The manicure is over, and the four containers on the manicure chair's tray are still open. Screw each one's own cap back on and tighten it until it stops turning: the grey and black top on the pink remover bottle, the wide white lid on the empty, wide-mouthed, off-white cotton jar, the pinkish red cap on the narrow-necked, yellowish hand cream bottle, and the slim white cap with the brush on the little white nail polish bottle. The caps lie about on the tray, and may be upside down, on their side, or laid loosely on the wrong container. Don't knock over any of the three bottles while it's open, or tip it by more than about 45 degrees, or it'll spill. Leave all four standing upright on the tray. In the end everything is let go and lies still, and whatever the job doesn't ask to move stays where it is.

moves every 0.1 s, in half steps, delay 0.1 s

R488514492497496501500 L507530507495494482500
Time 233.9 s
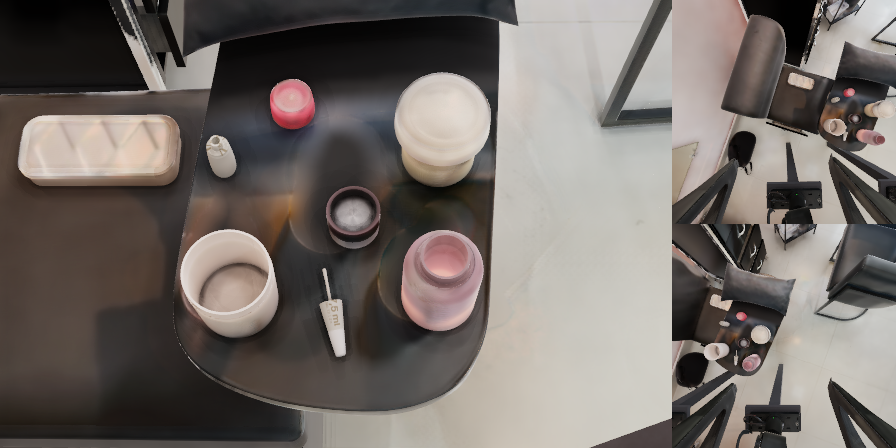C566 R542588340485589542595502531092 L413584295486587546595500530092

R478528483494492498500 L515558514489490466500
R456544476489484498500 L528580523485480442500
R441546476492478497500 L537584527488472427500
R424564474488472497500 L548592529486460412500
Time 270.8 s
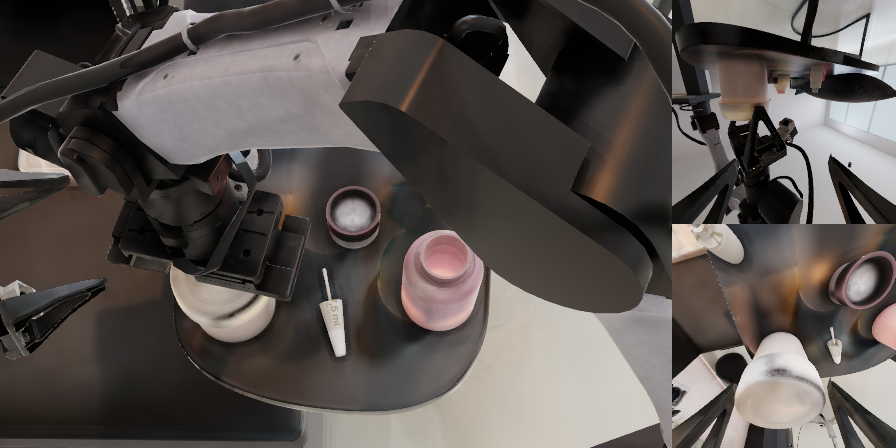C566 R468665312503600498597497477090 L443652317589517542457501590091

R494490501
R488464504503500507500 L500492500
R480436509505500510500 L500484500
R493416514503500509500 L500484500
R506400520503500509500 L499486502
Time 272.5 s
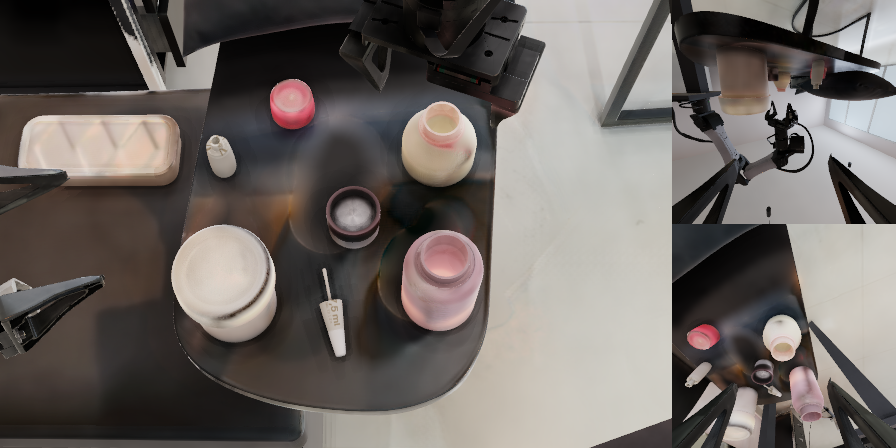C566 R512654345502600496592496460090 L443651317589517542457501590091

R493486514505492503500
R491486513505492503500
R491486513505494503500
R491486513505494503500
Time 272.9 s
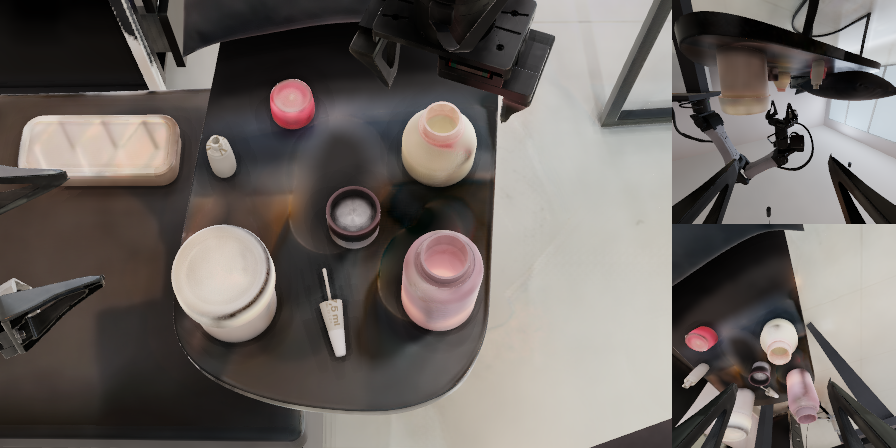C566 R513654345502600496593497462090 L443651317589517542457501590091

R493488510503496502500
R497492505
R499496502
hold
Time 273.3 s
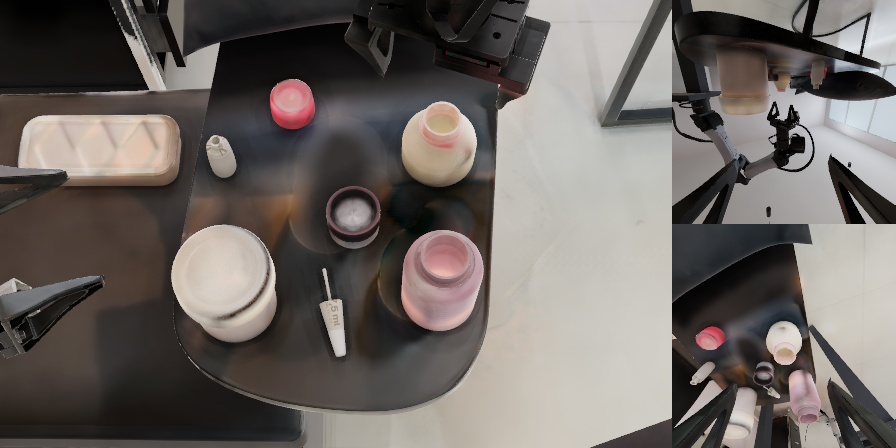C566 R512652347501600498593498464090 L443651317589517542457501590091

hold
R505526492496500499495
R510554485492500497495
R511574483492502497494
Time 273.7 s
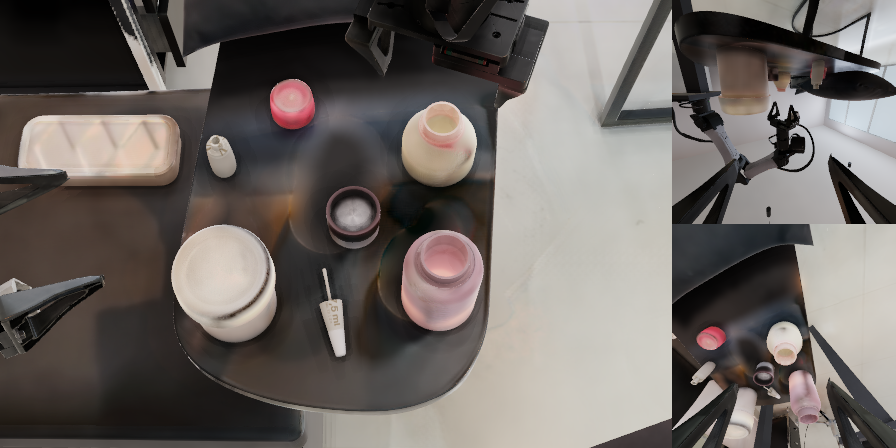C566 R511653348500600500594500465086 L443651317589517542457501590091

R514586478489502495494
R515574481491502496494
R513558484492502497494
R509532489496502499494
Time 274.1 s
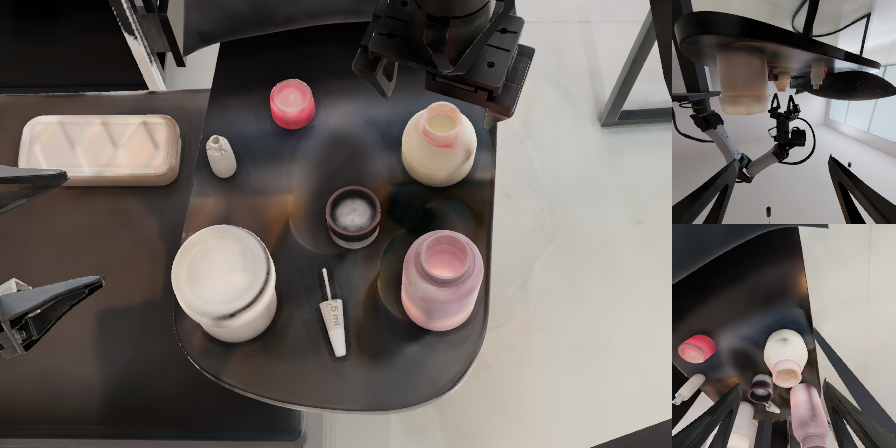C566 R511662347500600499593499464079 L443651317589517542457501590091

R504518493497502501494
R505514492496500499494
R507514490496500499494
R507514490496502499494
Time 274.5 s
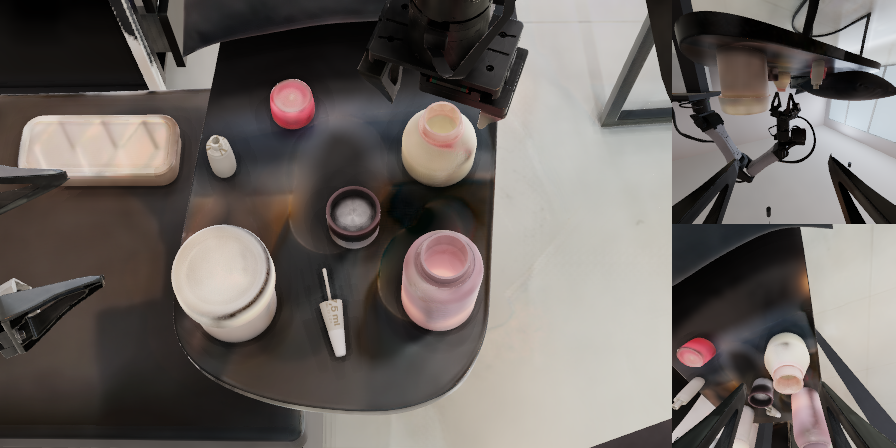C566 R511663348500600500593500464071 L443651317589517542457501590091

R507514490496502499494
R507514490496502499494
R507514490496502499494
R506514487494502498494
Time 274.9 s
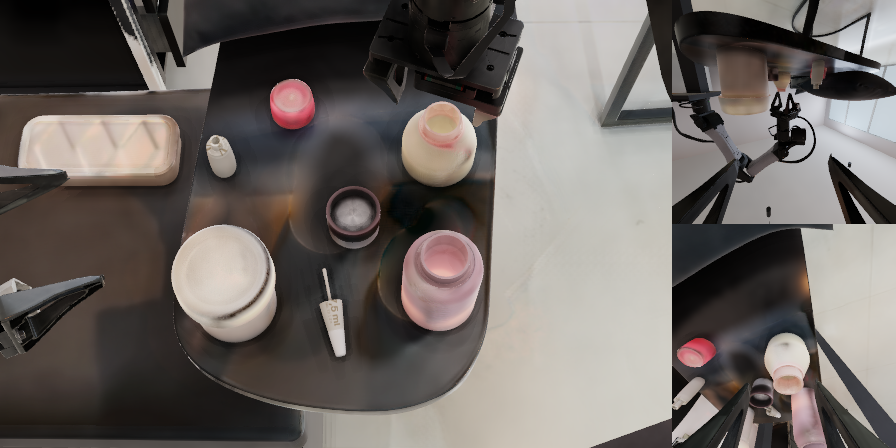C566 R512663348500600500593500464062 L443651317589517542457501590091

R505512489496502499494
R503510492496500499494
R502508494498500499494
R499504497498500499495
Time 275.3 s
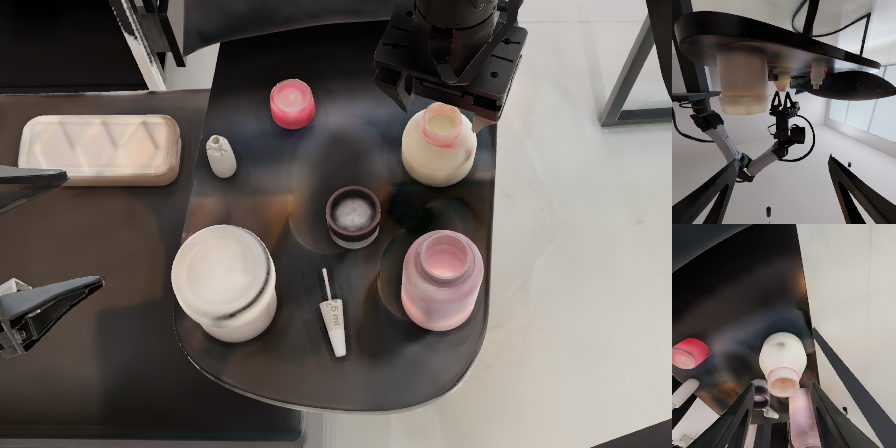C566 R512664347501600498593499464053 L443651317589517542457501590091

hold
hold
hold
hold
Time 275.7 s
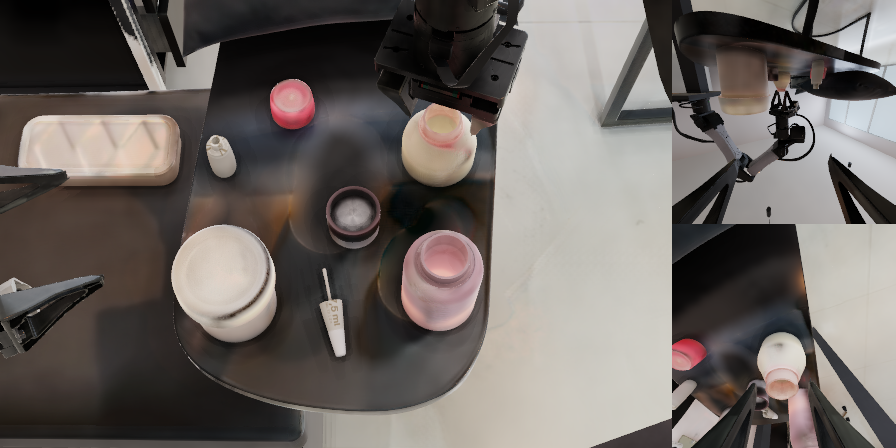C566 R513665346501600498593498464050 L443650317589517542457501590091

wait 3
R498498503
R498498503
R498498503502500501495
R497496505502500501495
R498496503502500501494
R498496503502500501494
R498496503502500501494
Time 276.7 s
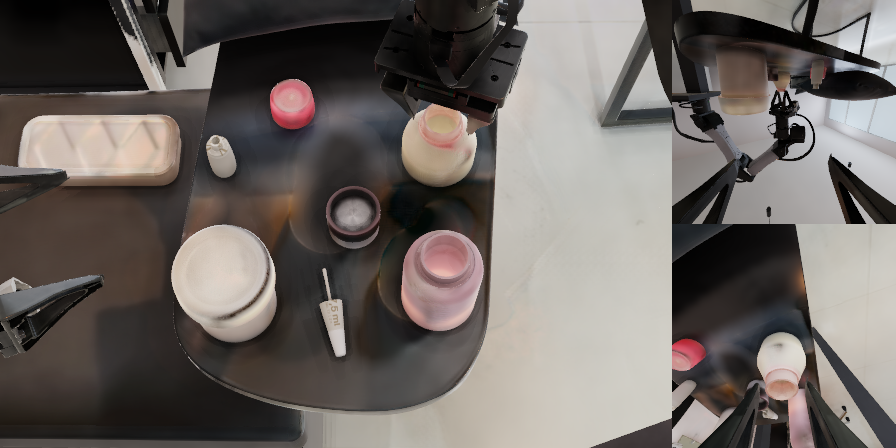C566 R513665346501600498593498464043 L443650317589517542457501590091

R499496502502500501494
R499496502502500501494
R499498502500500500494
R499498502500500500494
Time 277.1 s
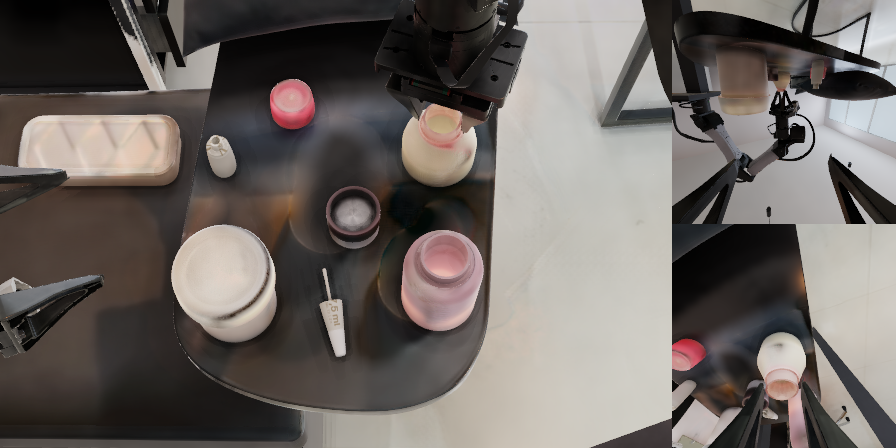C566 R513665346501600498593498464035 L443650317589517542457501590091

R499498502502500501494
R499498502502500501495
R500498500500500500495
R500498500500500500507
hold
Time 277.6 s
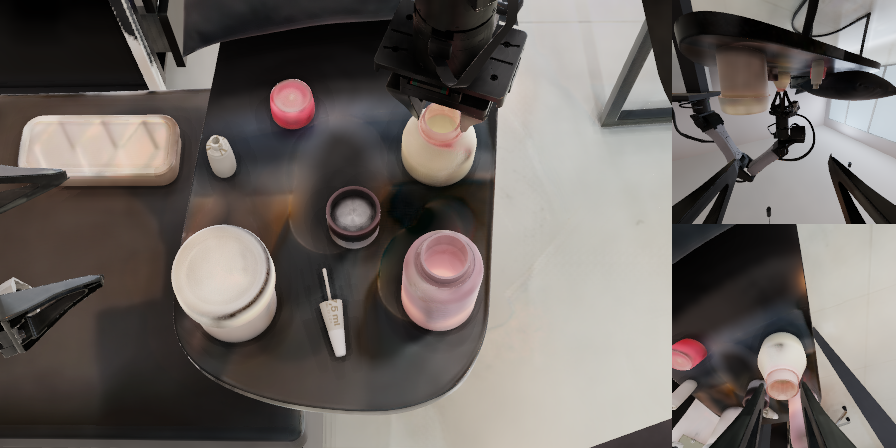C566 R512665347501600498593499464034 L443650317589517542457501590091

hold
hold
R496470509503500502500
R492442516508500505500
R487412516509500504500
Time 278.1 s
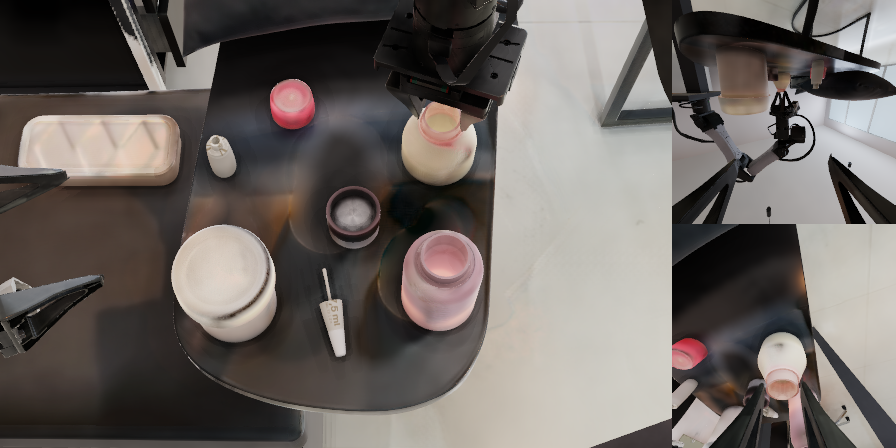C566 R512664347501600497593498464034 L443650317589517542457501590091

R486388510511498505500
R456382490511486505500
R423386469510476507500
R386426440503462502500
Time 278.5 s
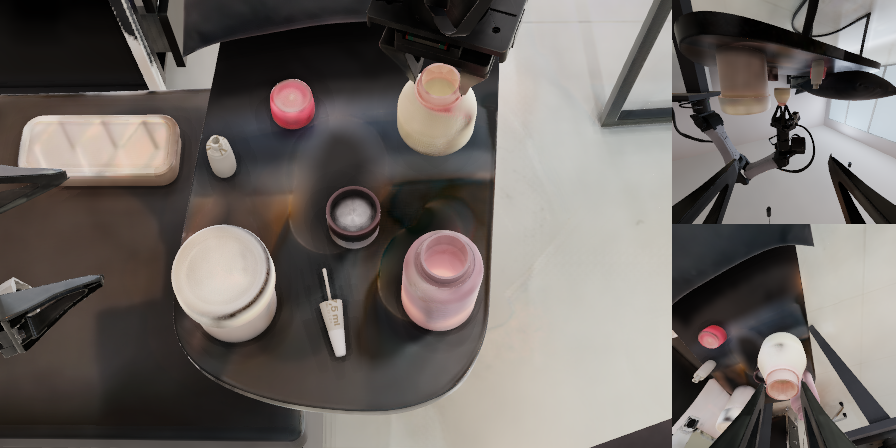C566 R509649346501600498594498467034 L443650317589517542457501590091

R370460425500456500500
R363468420500454500500
R360472421500456500500
R364474423500460500500
